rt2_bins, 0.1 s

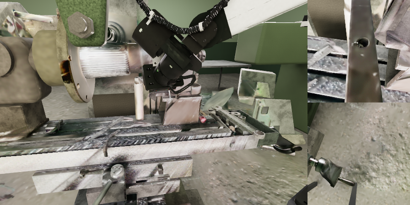R 274 -271 313, 46 0 -89, 2 -100 1, 94. L 379 467 202, 85 -16 -50, -17 -98 3, 29. Camera -35 693 320, 83 -44 -35, -47 -88 0

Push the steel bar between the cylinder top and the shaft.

0 128 128 128 128 128 128 0 129 128 127 128 127 128 255
